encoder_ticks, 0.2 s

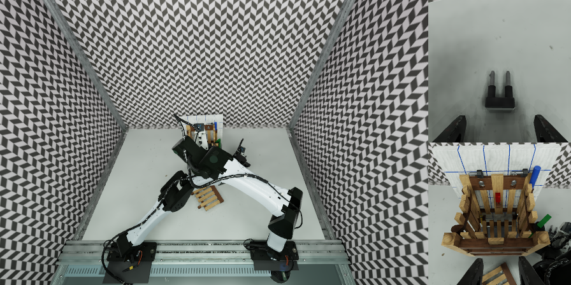R joints 58 99 109 -59 44 38, 321 -6 329, 84 3 -55, 5 -100 2, 33. L joints -54 150 117 -1 -22 -14, 446 -205 30, 74 -39 -55, -46 -89 0, 63. Camera -113 -59 887, 63 1 -77, 0 -100 -1
2713,3179,3289,1381,2552,2479,33,1433,3757,3374,2037,1793,1885,63

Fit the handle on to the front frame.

2713,3179,3289,1381,2552,2479,32,1441,3794,3429,2007,1809,1894,64
